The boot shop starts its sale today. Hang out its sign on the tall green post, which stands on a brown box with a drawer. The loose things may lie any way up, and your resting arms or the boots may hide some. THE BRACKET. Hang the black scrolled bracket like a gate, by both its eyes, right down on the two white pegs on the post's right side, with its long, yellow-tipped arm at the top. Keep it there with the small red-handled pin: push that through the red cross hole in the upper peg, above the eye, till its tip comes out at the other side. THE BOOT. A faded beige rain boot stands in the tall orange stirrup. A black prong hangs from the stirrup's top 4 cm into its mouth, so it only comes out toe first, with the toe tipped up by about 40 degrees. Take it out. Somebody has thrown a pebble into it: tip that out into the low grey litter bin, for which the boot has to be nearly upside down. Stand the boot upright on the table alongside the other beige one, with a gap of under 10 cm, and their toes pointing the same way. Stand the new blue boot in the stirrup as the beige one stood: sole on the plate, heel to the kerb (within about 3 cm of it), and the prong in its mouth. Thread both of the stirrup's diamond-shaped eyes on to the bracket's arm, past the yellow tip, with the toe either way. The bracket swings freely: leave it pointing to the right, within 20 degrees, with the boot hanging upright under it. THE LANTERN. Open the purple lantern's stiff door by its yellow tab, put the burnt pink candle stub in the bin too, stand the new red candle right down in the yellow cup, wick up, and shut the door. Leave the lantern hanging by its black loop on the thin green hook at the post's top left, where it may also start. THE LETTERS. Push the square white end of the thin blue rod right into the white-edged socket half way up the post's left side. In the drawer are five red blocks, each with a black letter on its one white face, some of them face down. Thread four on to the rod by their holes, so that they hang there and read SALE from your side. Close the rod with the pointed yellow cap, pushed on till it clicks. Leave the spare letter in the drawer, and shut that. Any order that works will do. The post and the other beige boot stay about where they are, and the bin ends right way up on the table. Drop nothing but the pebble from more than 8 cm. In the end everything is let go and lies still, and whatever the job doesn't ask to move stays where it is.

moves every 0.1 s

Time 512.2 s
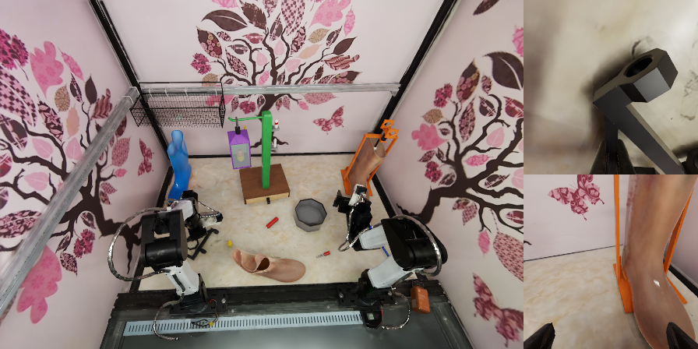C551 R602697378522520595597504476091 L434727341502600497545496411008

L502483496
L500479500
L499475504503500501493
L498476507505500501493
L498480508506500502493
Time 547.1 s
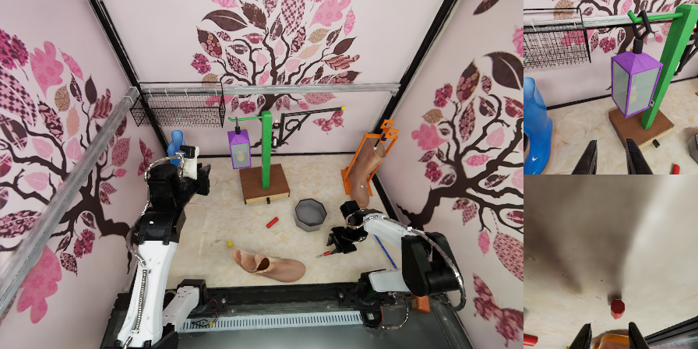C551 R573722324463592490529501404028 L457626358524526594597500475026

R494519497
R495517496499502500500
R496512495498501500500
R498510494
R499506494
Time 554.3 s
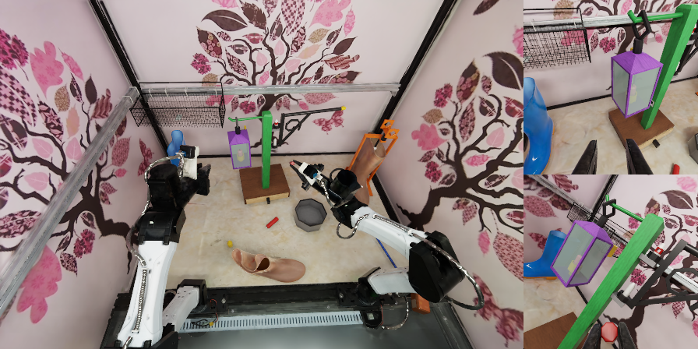C551 R529638372424484564559442556012 L457626358524526594597500475026

R480439500556492492490
R481444499554493493490
R483450499553494493490
R487463505542496495490
R490474510532497497490
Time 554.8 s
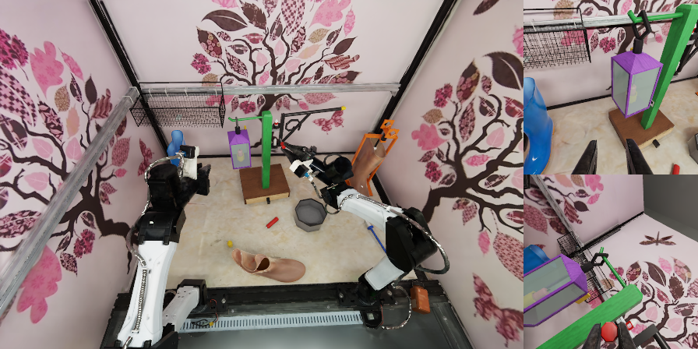C551 R520622377417463541549416522012 L457626358524526594597500475026

R495486516520499499490
R498493520511500500490
R500497516507500501490
R502497512505500501490
R502498506505500501490
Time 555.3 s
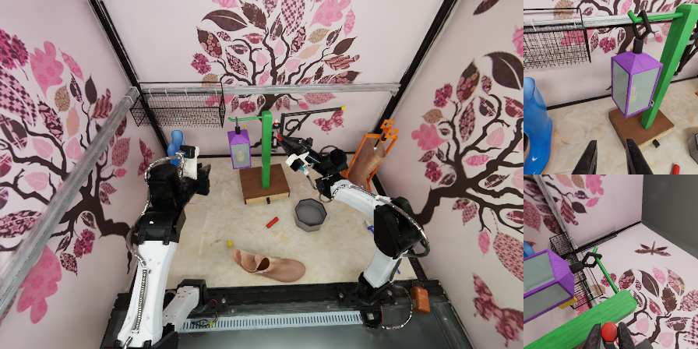C551 R518620383416460537547413514012 L457626358524526594597500475026

R503498503504500501490
R503499502504501501490
R503499502504501501490
R503499502504501502490
R503499502503501502490
R503499502503501501490
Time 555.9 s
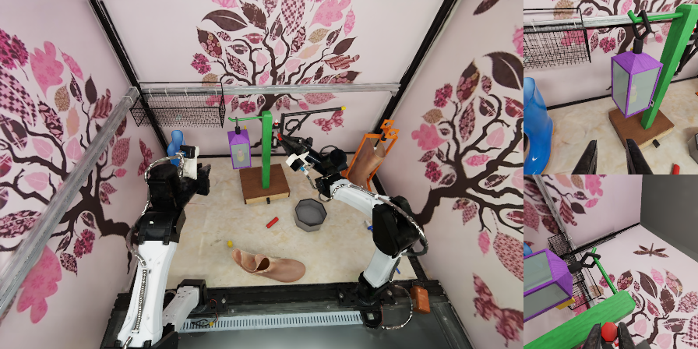C551 R518620384416459536548413513012 L457626358524526594597500475026

R503499502
R502498501
hold
hold
hold
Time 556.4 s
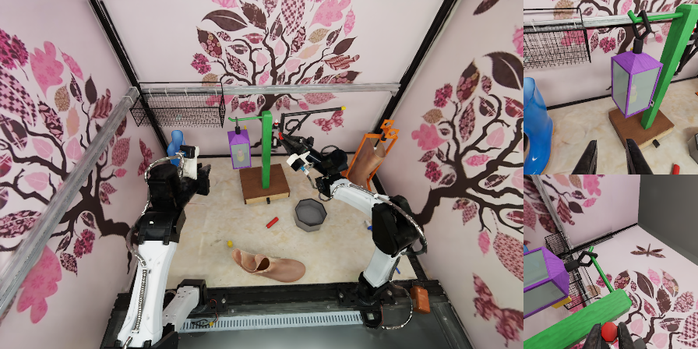C551 R519619384417458536549413511012 L457626358524526594597500475026

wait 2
R499500499501498500490
R500499498
R500499499503497501490
R502499501503496501490
R502499504503497501490
R502501506501497501490
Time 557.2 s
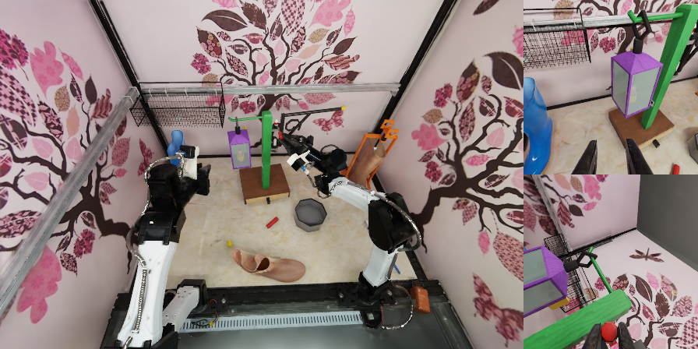C551 R519619385416456532548413508012 L457626358524526594597500475026

R500500505
R499499505
R500499505
R500499505
R501500504
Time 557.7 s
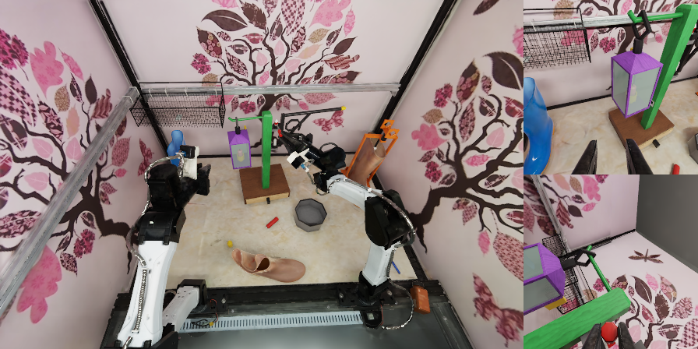C551 R519619388416455530549413507012 L457626358524526594597500475026

R500501503
R500501501
hold
hold
hold
R500501501
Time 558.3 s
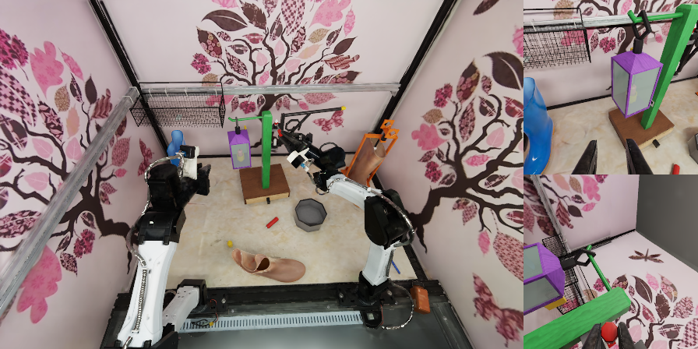C551 R519619388416455530549413508012 L457626358524526594597500475026

R500501502
R500501503
R500501505
R499502506
R499502507
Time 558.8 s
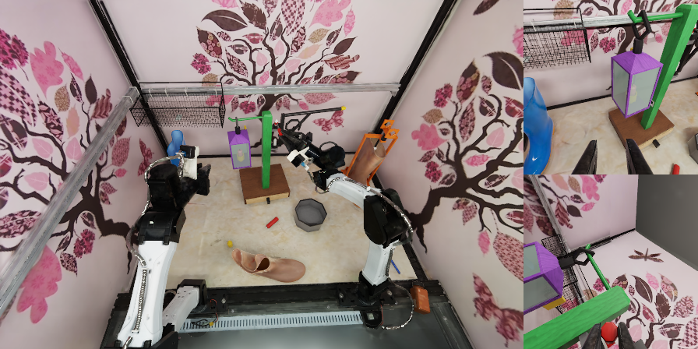C551 R518619389416455530549413509012 L457626358524526594597500475026

R499502507
R499502507
R500501505
R500501504
R500501503
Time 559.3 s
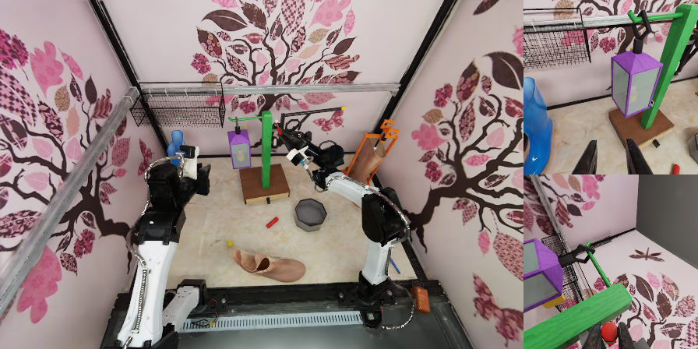C551 R518619391416455530549413509012 L457626358524526594597500475026

R500501502
R500501502
hold
hold
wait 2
R500501502
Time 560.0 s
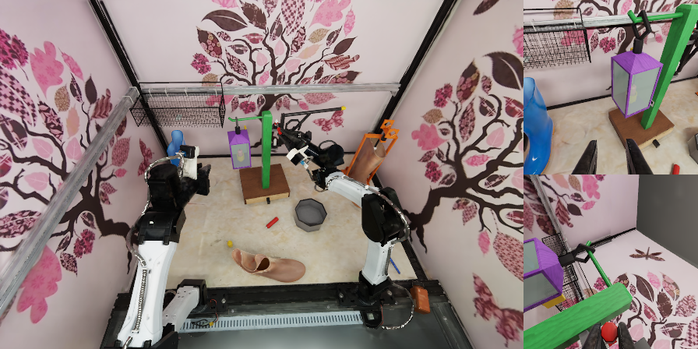C551 R518619391416455530549413509012 L457626358524526594597500475026

R499501503
R499501504
R499501506
R499501507
R499500509
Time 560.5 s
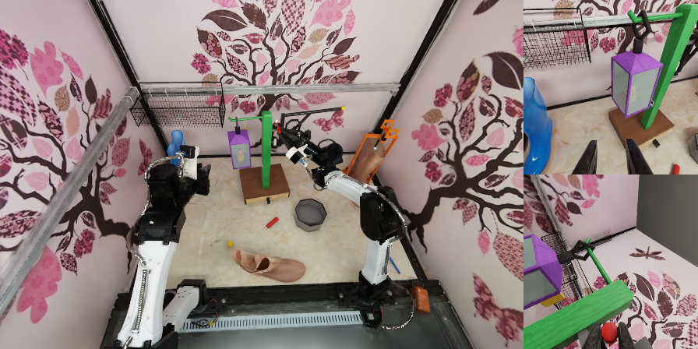C551 R518619393416455530549413509012 L457626358524526594597500475026

R499501507
R498501507
R498501507
R499501506
R499501506
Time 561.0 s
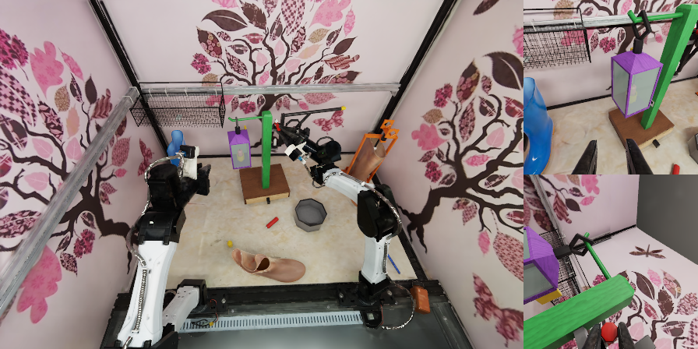C551 R517619396416455531549413509012 L457626358524526594597500475026

R499501505
R499500505
R500500503
hold
hold
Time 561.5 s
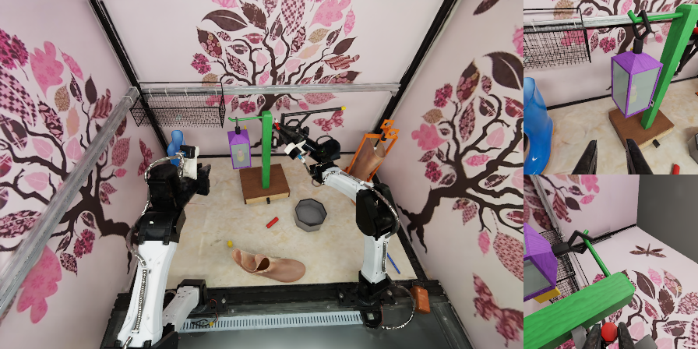C551 R517619397416455531549413509012 L457626358524526594597500475026

hold
hold
R500501500500500499514
R500501500500500499513
R500500500500501500511
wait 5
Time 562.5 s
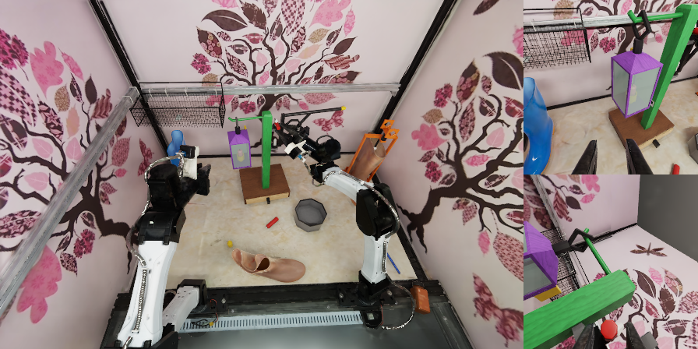C551 R517619398416456531549413509024 L457626358524526594597500475026

hold
hold
R503499497501500500500 L497499503500496500500
R506499494502499501500 L494497506501491500500
R513503489 L500497513502488500500
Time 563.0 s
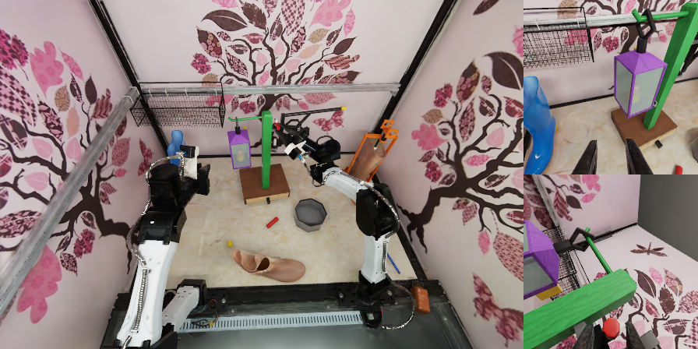C551 R518621398416456531549413509024 L457627359520527594598501479026

R520504485501499502500 L508495518502487500500
R533506486495501504500 L513494519502489499505
R542503487490503506500 L511492518502491499505
R550499491479510511500 L507488515503492499500
R556497497469516515500 L506486512504494499500
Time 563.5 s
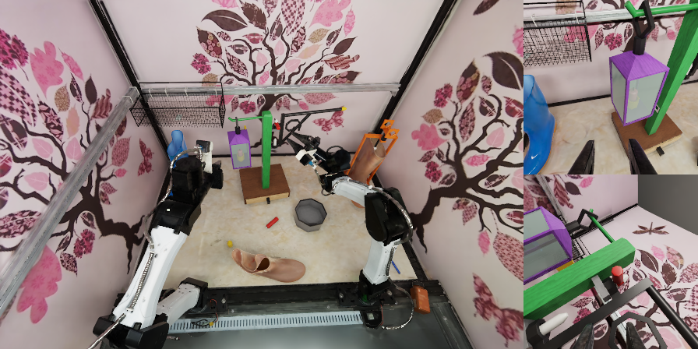C551 R531629396420460545553418520024 L464628365514529595599503485031

R558497497464520519500 L505487511503495498500
R560500498461522520500 L505489510503495498500
R562510498460523522500 L504490509503495498500
R563518498459523523500 L504490508503496498500
R564524496460524524500 L503490508503496498500
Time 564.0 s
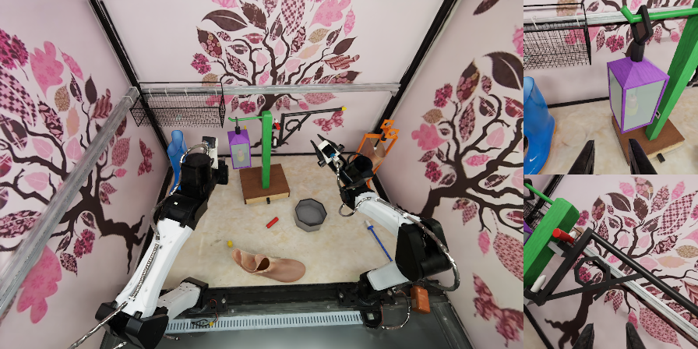C551 R553628391446472580577445533024 L467628368510529595599503488031

R564527493461525525500 L503489509503496498500
R563528488463526525500 L504489509503496498500
R563530484465527526500 L504490509503496498500
R560528482468526525500 L503490508503495498500
R557527481471525524500 L503490508503495498500
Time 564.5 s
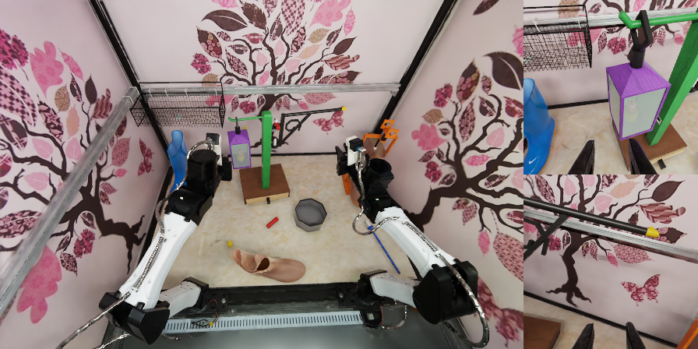C551 R576633385481499598596481518024 L469627371507529595600503491031

R547520484478521520500 L502490508503495498505
R538507485485517517500 L502491508504495498505
R525493488493511513500 L502491508504495498500
R515484491499506509500 L504491508504495498500
R507482494503503506500 L505492508503495498500
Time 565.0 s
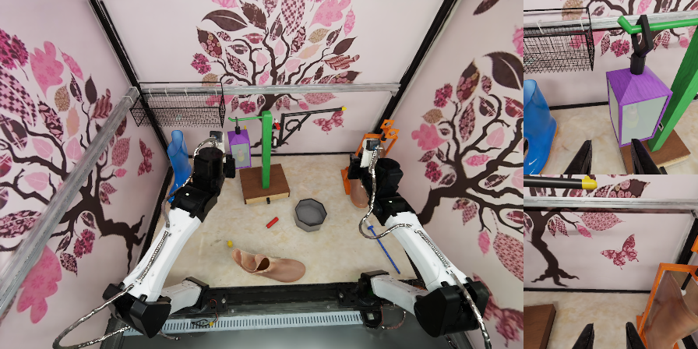C551 R588638381499516599600497501024 L470627373504528596600504495035

R502484497504501504500 L505491508503495498500
R501485498504500503500 L505491507504495498500
R500484498505499503500 L506491507504495498500
R499483498505499503500 L508491508504494498500
R499482498506499503500 L509491509504494498500
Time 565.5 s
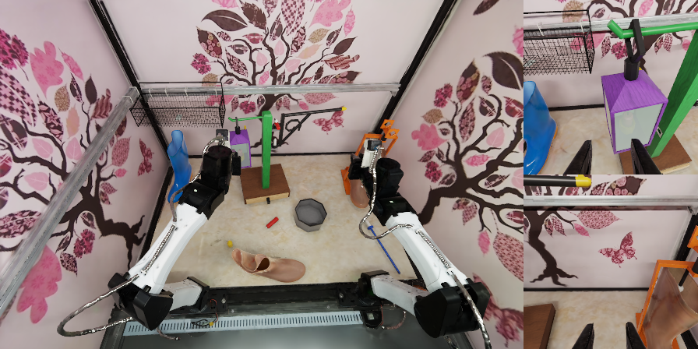C551 R589638381501517599600498500024 L474627376500527596600504499035

R499483498505499502500 L509491509504494498500
R499486499505499502500 L508491508504494498500
R499490500504499501500 L509490508504494498500
R499495501 L510490509504493498500
R499498501 L510490510505493498500
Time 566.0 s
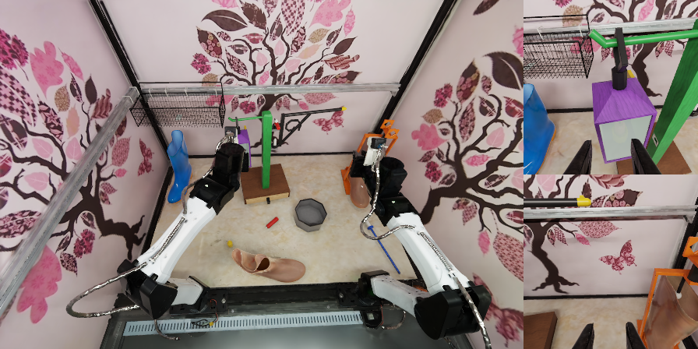C551 R589634380500512599600500499024 L479626379496524597600505503035

R499500500 L510491510505493498500
L508490511505493498500
R499502500 L507488512505492498500
R499502500 L504487512505492497500
R500502500 L503488512505492497500
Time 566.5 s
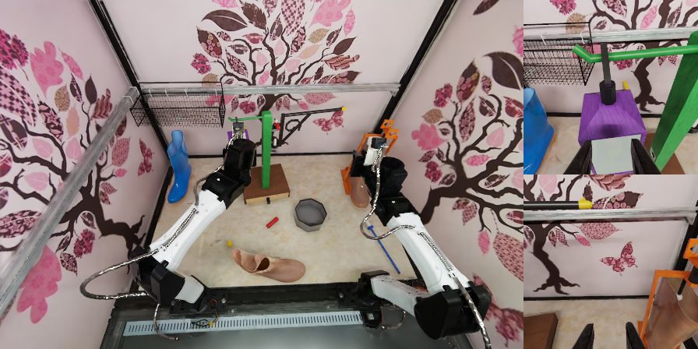C551 R589633380500512599600500500024 L483624383489521597599505510035

R500502500 L501490512504493497500
R500502500 L500490512504493497500
R500502500 L499491511504494497500
R500502500 L498492510503495498500
R500502500 L498493508503496498500
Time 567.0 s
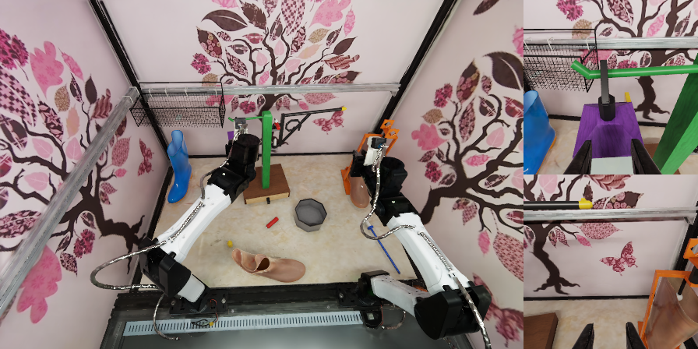C551 R589633380500512599600500500024 L483622387484518597599503515035

R500502500 L499494506502497498500
R500502500 L500496504502498498500
R500502500 L499496503501498498500
R500502500 L499497502
R500502500 L500498502
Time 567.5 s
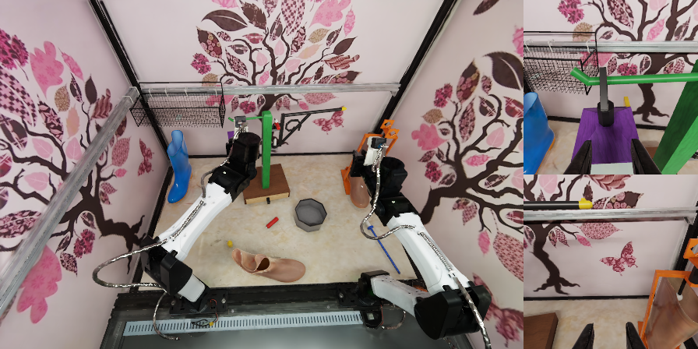C551 R589633380500512599600500500024 L484621388484517597599502516035

R500502500 L500499502
R500502500 L499500502
R500502500
R500502500
R500502500
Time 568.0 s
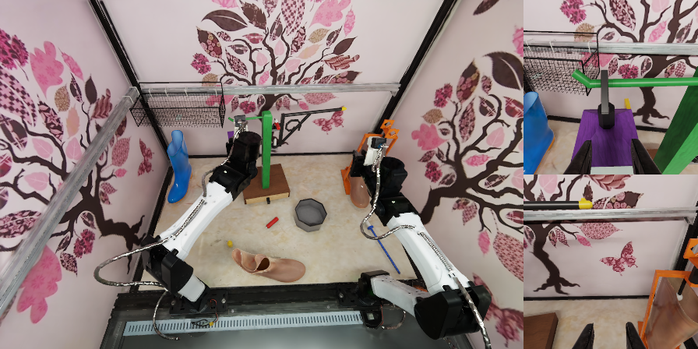C551 R589633380500512599600500500024 L483621388483517597598501518035

R500502500
R500502500
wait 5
L498501503500500500505
L494501506500500500505
L495501506
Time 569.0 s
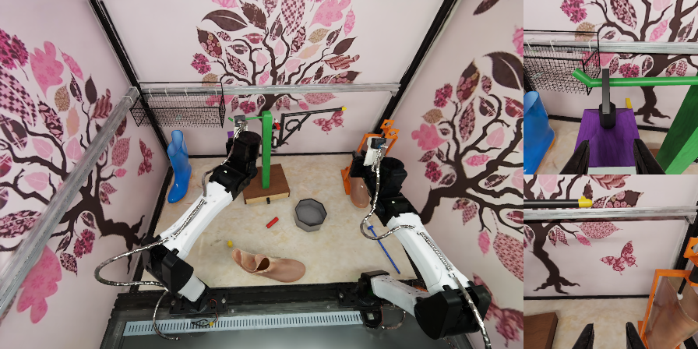C551 R589634380500512599600500500024 L483621389482517597598501518040

L496500505
L499498506
L500498509
L499498511
L499499512
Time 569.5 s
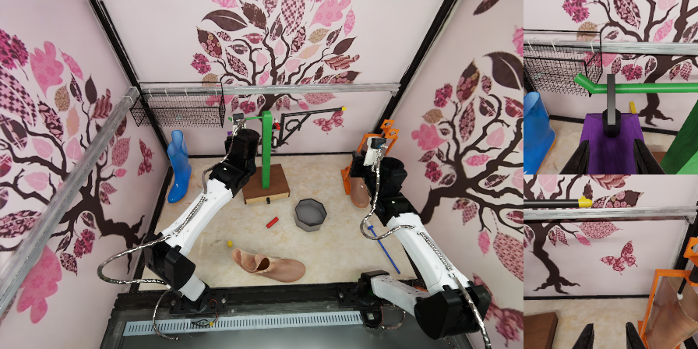C551 R589634380500512599600500500024 L482622391481518597598501519040

L499499512502502500500
L499499512
L498498512
L499498513
L499498513
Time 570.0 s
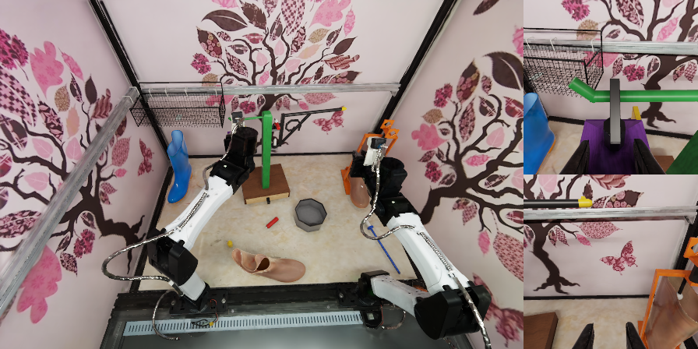C551 R589634380500512599600500500024 L480623395480518596598501520040

L500496513503501500500
L499495512
L498495512
L498495509
L499494506
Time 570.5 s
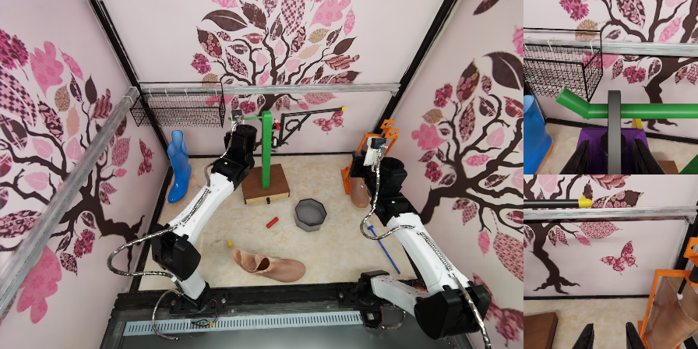C551 R589634380500512599600500500024 L480624399480517596598500520040

L500494504
L501495503
L500495503
L500495503
L500496503
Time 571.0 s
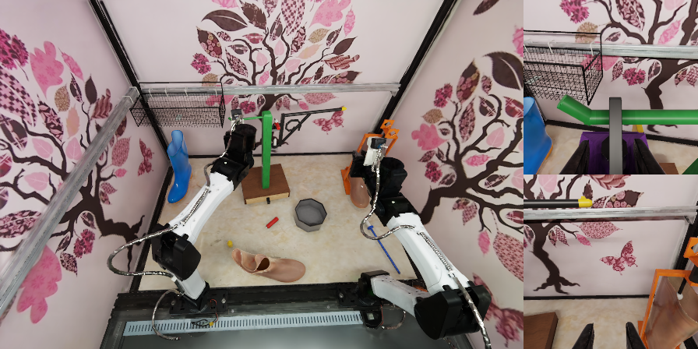C551 R589634380500512599600500500024 L480623399480516597598500520040

L500497502
L501499501
hold
hold
hold
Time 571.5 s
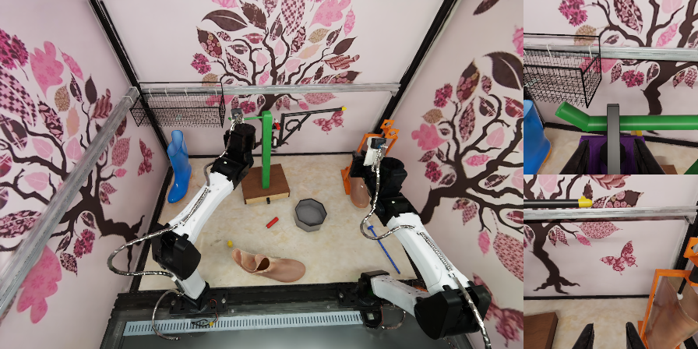C551 R589634380500512599600500500024 L480622400481515597598500519040

hold
L500501499499499500460
L500501500499499500460
L500501500499499500483
L500501500499499500483
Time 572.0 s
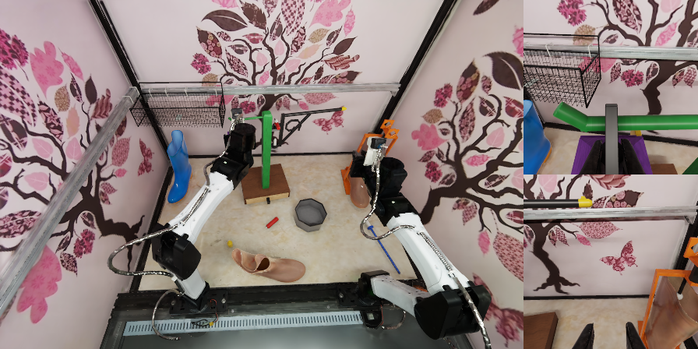C551 R589634380500512599600500500024 L480622400482516597598501518018

L500501500500499500483
hold
hold
hold
hold
hold
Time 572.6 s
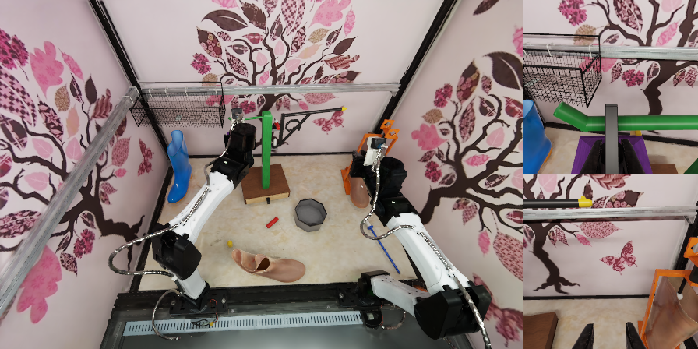C551 R589634380500512599600500500024 L480622400481516597598501519018

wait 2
L500500500
hold
L500497500
L500495500
L500493500
L500491500501500499490
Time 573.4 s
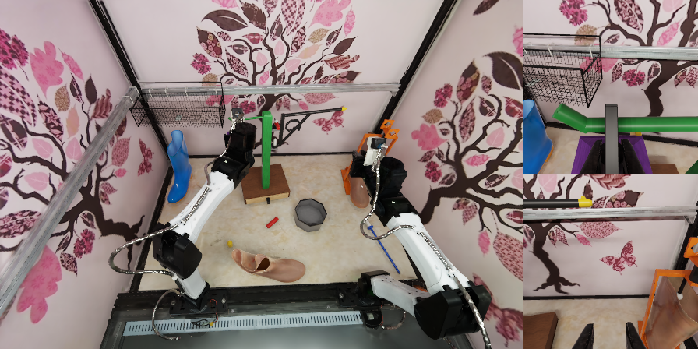C551 R589634380500512599600500500024 L480622400480516597598501520018

L500490500
L500490500
L500490500
L500491499
L499491499503501499490
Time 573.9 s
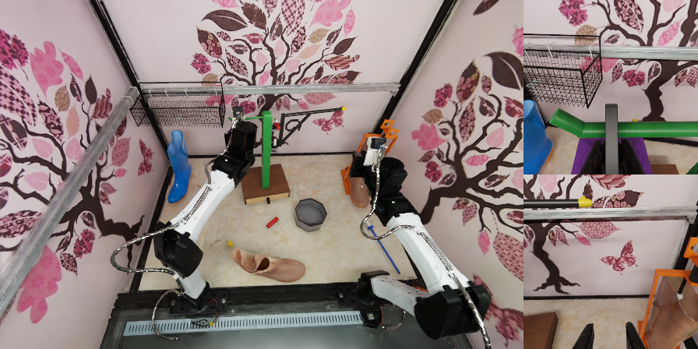C551 R589634380500512599600500500024 L480621400480516597598502520018

L499491499503501499490
L499491499503501499490
L500492499503501498490
L499492499503501498490
L499492499503501499490
L499492499
L499492498
L499492498
L498493498
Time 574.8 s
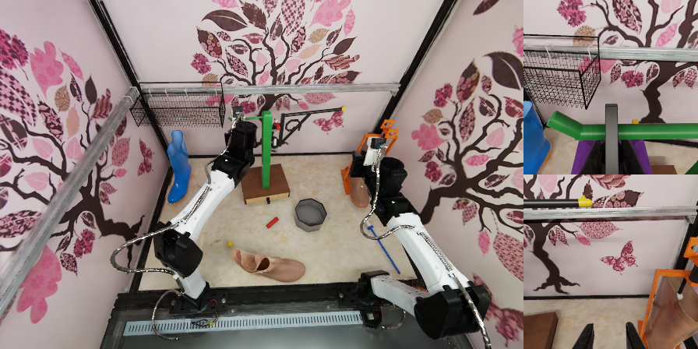C551 R589634380500512599600500500024 L481621401481516597598501519018

L498493498
L498494497
L499494497
L499494497
L499494497
L499494497
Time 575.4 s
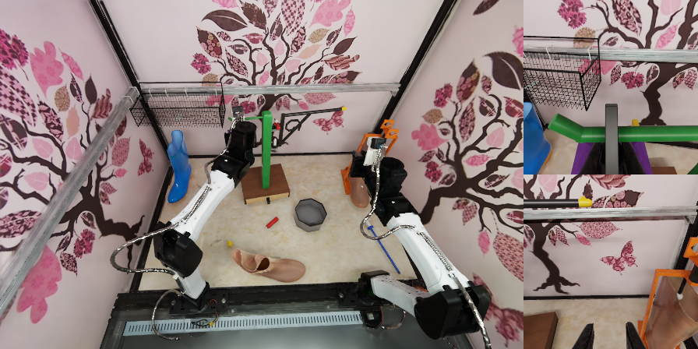C551 R589634380500512599600500500024 L480621401481515597598501519018

L499495497
L500497498
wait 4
L499501500
L497501500499499500490
L494500499
L492499498
L491499498
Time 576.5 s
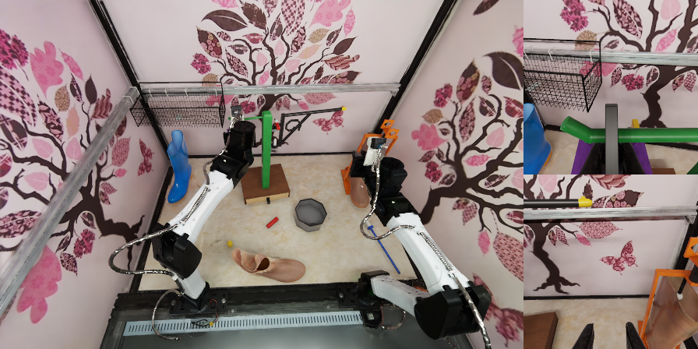C551 R589634380500512599600500500024 L480619400481514597598500519018

L489498498
L489499498
L489500498
L491502498
L491503498497501501490
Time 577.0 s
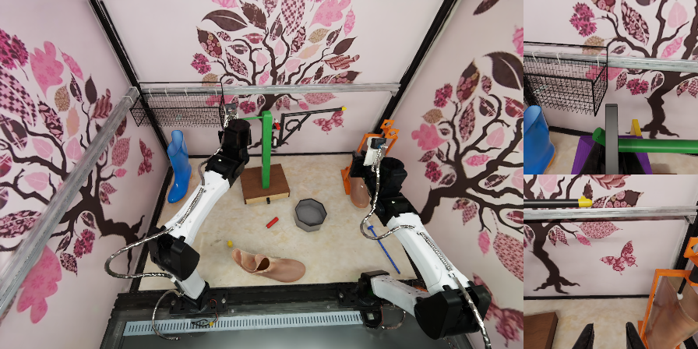C551 R589634380500512599600500500024 L476616399479512597598499521018

L491505498497501501490
L491506499497502501490
L490506499497502501490
L493506499
L493505499
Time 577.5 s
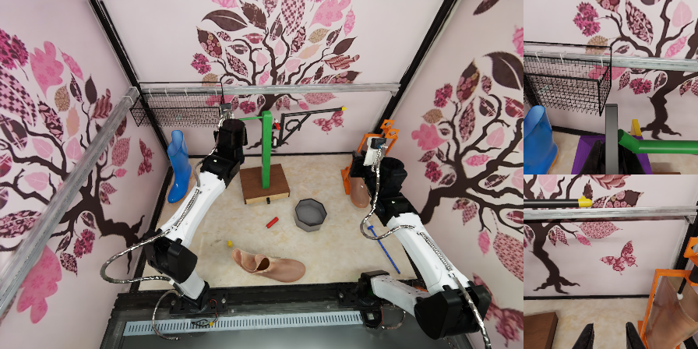C551 R589634380500512599600500500024 L473616399480513597598499520018

L493505499
L491505498
L490506498
L490507499
L492507500
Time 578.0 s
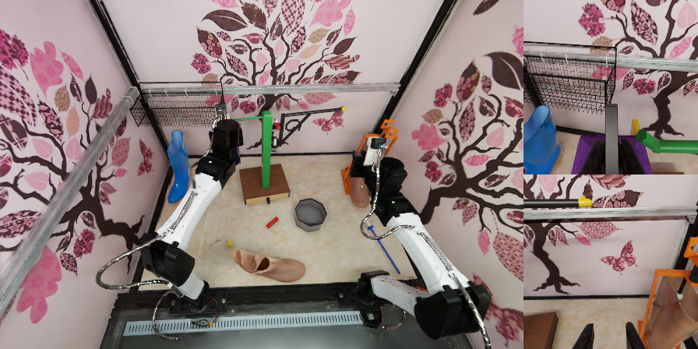C551 R589634380500512599600500500024 L469616398480513597598499521018

L493507500
L493507500
L492506499
L491505499499501500490
L492504499
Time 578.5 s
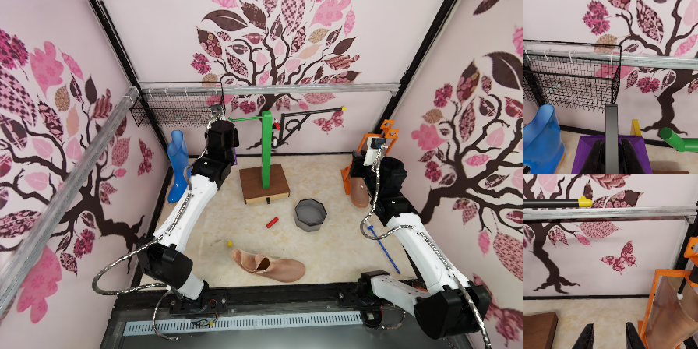C551 R589634380500512599600500500024 L465617397479514597598499521018

L493505499499500500490
L493504500
L495504501
L496503501
L499503501
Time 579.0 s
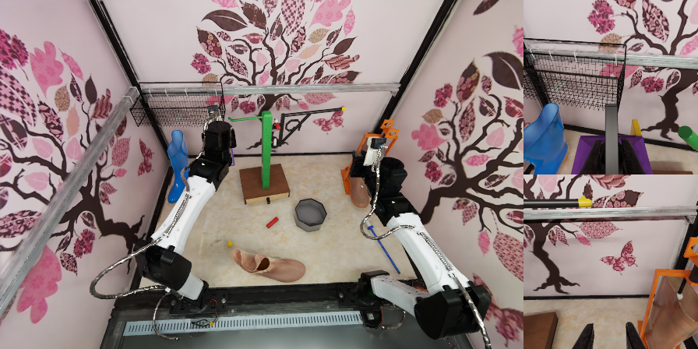C551 R589634380500512599600500500024 L463617397478514597598499522018

L500503501
L500503501
L500503501
L499503501
L499502501
hold
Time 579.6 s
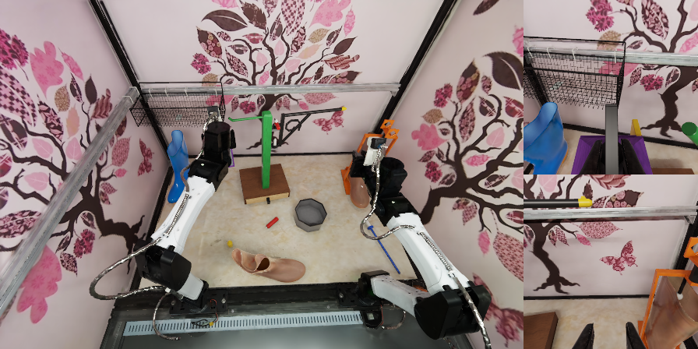C551 R589634380500512599600500500024 L463618397479515597598500521018

hold
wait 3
R496505499497497505500 L501502495498500501490
R492510498495495509500 L503505490496501502490
R488520494491492517500 L508510478493505504490
R486527490487490524500 L514517467490509507490
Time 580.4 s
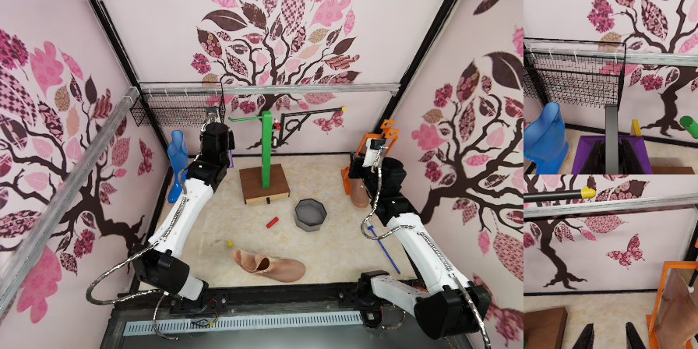C551 R587637380494517598600509504024 L462618393480515597598501520018

R485540481480491531500 L528524459487517512490
R484549474475492537500 L543528455485525516490
R481554467471494539500 L559531463487531520490
R480556464469497540500 L567534470488535523490
R473550467469497540500 L571536478491535524490
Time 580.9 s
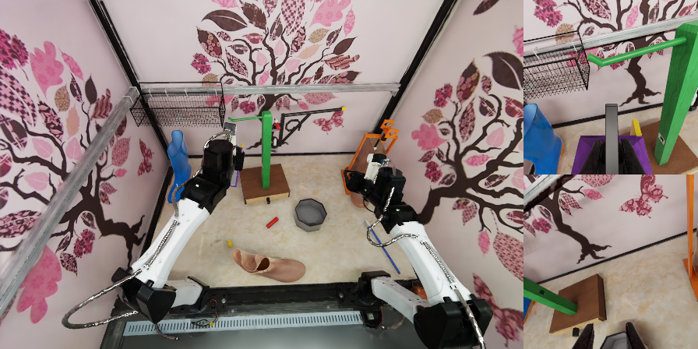C551 R582653370477539589587549502024 L479622378508523597597519487018

R468544471470496540500 L572537481494534524490
R468537478471495539500 L570537478497533523490
R470532481472494538500 L568535475499531522490
R479528485475495532500 L565534472501531520490
R488526486477497526500 L564533469503530519490
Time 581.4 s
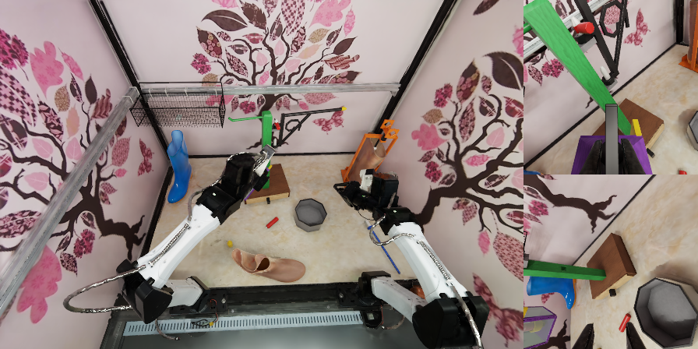C551 R574665363454551573560578483024 L505634367540532586576540449018

R494524485480499521500 L563536467503531518490
R497521484483500518500 L563537465502532518490
R498521483483500517500 L564536466502533518490
R500519482484500516500 L565538468502534518490
R500517480484501516500 L566541469502533517490
